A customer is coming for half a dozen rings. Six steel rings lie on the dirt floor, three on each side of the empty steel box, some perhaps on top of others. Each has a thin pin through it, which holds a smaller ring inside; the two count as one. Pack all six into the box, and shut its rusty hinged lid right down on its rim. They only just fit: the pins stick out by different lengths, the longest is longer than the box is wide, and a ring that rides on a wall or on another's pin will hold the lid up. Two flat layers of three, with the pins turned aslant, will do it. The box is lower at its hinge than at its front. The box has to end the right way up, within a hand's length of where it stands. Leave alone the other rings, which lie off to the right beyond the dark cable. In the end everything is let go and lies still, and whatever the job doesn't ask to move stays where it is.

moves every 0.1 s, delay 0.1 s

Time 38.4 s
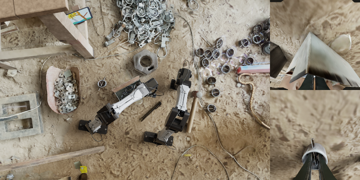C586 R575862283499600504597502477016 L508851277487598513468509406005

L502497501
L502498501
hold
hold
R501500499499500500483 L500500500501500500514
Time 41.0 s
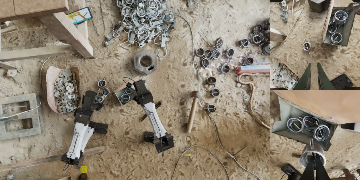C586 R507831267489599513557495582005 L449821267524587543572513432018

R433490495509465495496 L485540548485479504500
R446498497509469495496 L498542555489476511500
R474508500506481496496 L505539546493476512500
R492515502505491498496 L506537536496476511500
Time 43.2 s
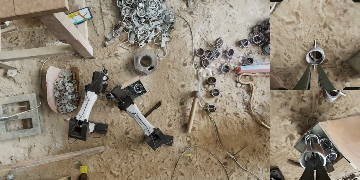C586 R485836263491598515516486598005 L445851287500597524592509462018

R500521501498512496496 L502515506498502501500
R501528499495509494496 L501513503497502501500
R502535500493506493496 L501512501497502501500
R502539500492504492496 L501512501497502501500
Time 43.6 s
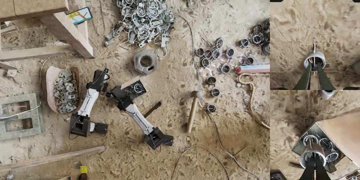C586 R485838264494598517524485596005 L446856288499598521592509461018

R500536496492503493496 L500511502
R498531492493502493496 L500509503
R495525491494501495496 L499505502
R494520492495501495496 L499502500
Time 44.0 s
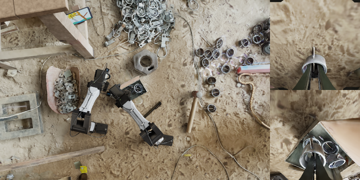C586 R485846263499599512525489596005 L446860289499598519592509461018

R496517494496501496496
R497514496497502497496
R498512497497502497496
R499512497497502497496
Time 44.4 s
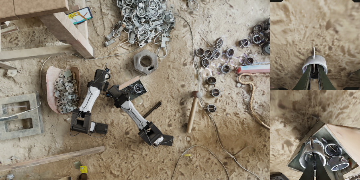C586 R484847262501599510525490596005 L446860289499598519592509461018

R499512498497501497496
R499512498497501497496
R499509498
R498503499
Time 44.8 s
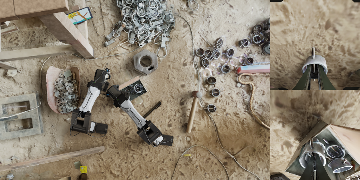C586 R484850261503600508525491596005 L446860289499598519591509459018

hold
R499499501
R499498502
R499498502
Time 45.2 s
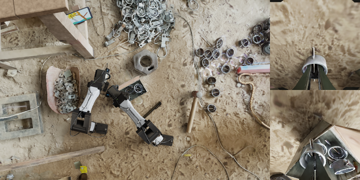C586 R484851261504600507526492596005 L446860289499598519591509459018

R499498502
hold
hold
hold
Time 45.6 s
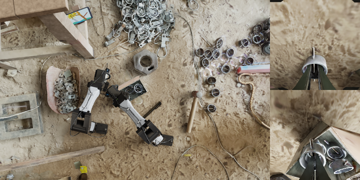C586 R484850261503600508526492596005 L446860289499598519591509459018

hold
R500500500500500500514 L500501500499499500482
R500500500500500500514 L500501500499499500482
R500501500500500500510
hold
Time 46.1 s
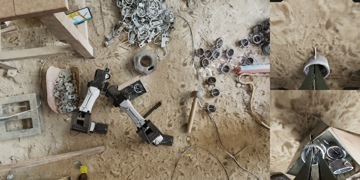C586 R484850261503600508526492596016 L446860289498598519591510459005

hold
hold
R497482503502500502500 L501482506503499499496
R493464506505500504500 L501463512506499498496
R510459496506503504500 L495450508506505496496
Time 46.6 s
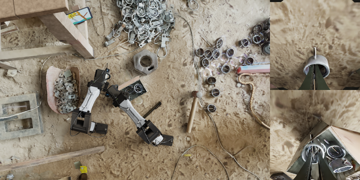C586 R484848261504600508526492596016 L445860287497599516591509459005

R529461483506506504500 L490439508509512493496
R555467479507513504500 L484430489509524489496
R571477481508519505500 L485428472508535486496
R581483496507528505500 L502428461511544486496
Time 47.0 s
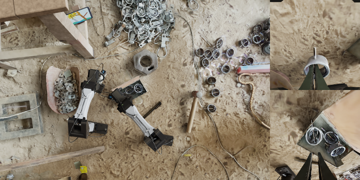C586 R492837257500599514532487594016 L440846280505599510587500451005

R580484506506534506500 L519431459515549486496
R576478520506539508500 L542437462519549489496
R573473526506542509500 L555443466522547492496
R572477526504544510500 L571456476522542497496
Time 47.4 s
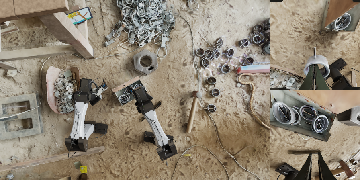C586 R520830262501598521566483573016 L446829264521597508557494418005

R569477529504544511500 L578467484521535500496
R568482526503544512500 L579480501521526504496
R568487524502544513500 L575487514522517507496
R565489520502542513500 L568499530522510509496
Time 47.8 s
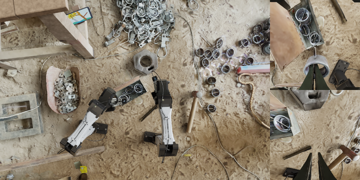C586 R543823272505597525592486537016 L471822256526596513516509402005

R563489518503540513500 L563504540523507509496
R544497509501530512500 L549508542521506508496
R528506502498521510500 L538510539519506506496
R509507498498511508500 L518513525514504504496
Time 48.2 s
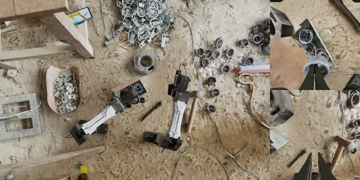C586 R567821278507597522599495491016 L496831266518595525498526404005

R502503500500506506500 L504515513509503503496
R499498500501503504500 L497507505506502502496
R499498500501502503500 L496502502505501502496
R500498500501502503500 L500494504505501500496
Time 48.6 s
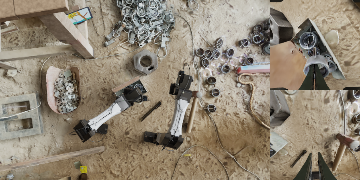C586 R569823277505598520599498485016 L498837269515594530495531405005

R500498500501502503500 L501492504505501499496
L501492504505501499496
L501492504505501499496
L501493503504501499496
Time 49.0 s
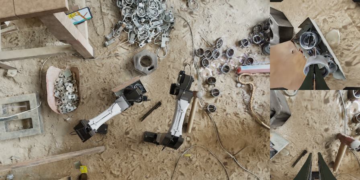C586 R569822277503598520599500484016 L498837270514594531495532406005

L500493501503501499496
L500494500
L500494500
L501494500
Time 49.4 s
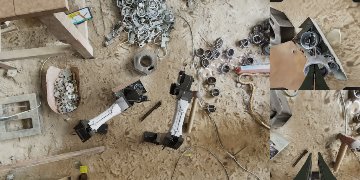C586 R569822277502598521599501483016 L498837270514593533494534406005

L501496500
L501498500
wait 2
L501505503499506502496
L501511506498512504496
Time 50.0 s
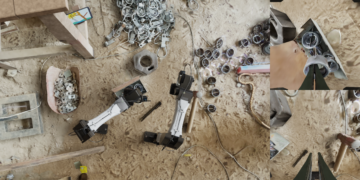C586 R569822277502598521599501483016 L498836270515593534493535407005

L501521505496511506496
L500531503493507508496
L499538501491503509496
L499539501491501508496
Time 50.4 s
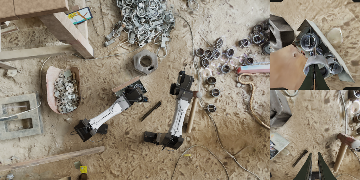C586 R569822277502598521599501483016 L499840271514594532482534408005

L499532502493500506496
L498527502494499505496
L497520501494499504496
L497516501495499503496
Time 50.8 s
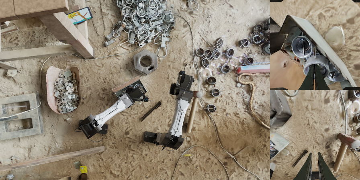C586 R569822277502598521599501483016 L499847272509595528480530407005

L497513501496499502496
L498511500496499502496
L497511500496499502496
L497511500496499502496
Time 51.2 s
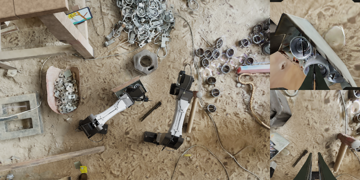C586 R569822277502598521599501483016 L499848272508596528479529406005

L498509500497499501496
L499505500
L500503500
hold
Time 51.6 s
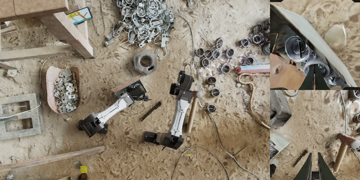C586 R569822277502598521599501483016 L499850272507596525480526406005

hold
hold
R500500500500500500523 L500500500500500500515
R500500500500500500523 L500500500500500500515
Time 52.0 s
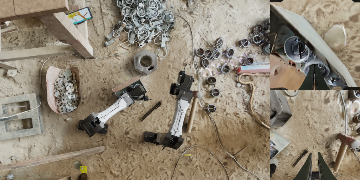C586 R569822277502598521599501483022 L499850272507597525480526405006

R500500500500500500510 L500500500500500500511
hold
hold
hold
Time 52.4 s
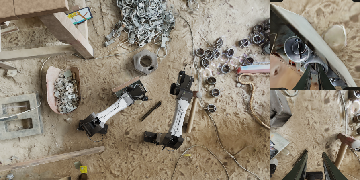C586 R569822277502598521599501483038 L499850272507597525480526405018

R486496501501490498500 L504481502502500498500
R473491503503480496500 L508461505503500496500
R452483506505463492500 L501443497505492494500
R435474509507450489500 L494432488508483491500
R427472508507441487500 L467442476507468489500
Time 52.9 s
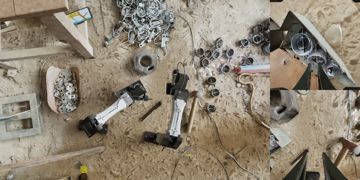C586 R559821279500598522600499505038 L497842270505597524482525405018

R427473507505439486500 L449455470507456487500
R428474503505438484500 L431469474502447485500
R428476503505437484500 L425478480497442483500
R429482502504437483500 L424482492494441481500
